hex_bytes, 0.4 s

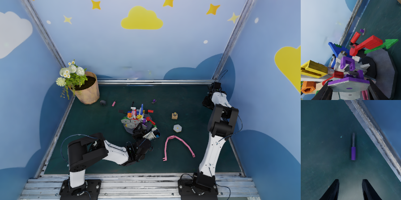R 430 831 623, 22 92 33, 83 1 -56, 34. L -44 772 422, 5 17 98, 48 86 -17, 54. Camera 889, 0 77 63, 100 0 0

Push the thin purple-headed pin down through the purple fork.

8048047F8800811806A5E80080080080B8007F8DE5
